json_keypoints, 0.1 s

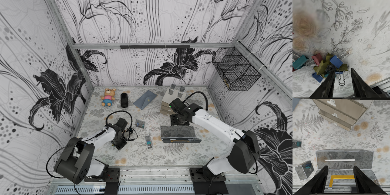R 275 -152 152, 31 0 -95, -2 -100 -1, 60. L 177 229 23, 2 -1 -100, -73 -68 -1, 37. Camera -123 51 882, 64 0 -76, -1 -100 0
{"right": {"points": [238.2, -151.8, 266.1, 275.8, -111.7, 152.2, 274.3, -191.9, 151.7]}, "left": {"points": [174.1, 230.1, 142.5, 156.2, 209.2, 22.3, 197.8, 248.2, 22.8]}}

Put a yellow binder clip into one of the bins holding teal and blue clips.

{"right": {"points": [238.3, -151.9, 266.2, 275.8, -111.5, 152.2, 274.4, -191.9, 151.6]}, "left": {"points": [177.5, 230.6, 133.4, 155.6, 212.5, 13.4, 196.8, 251.1, 13.4]}}
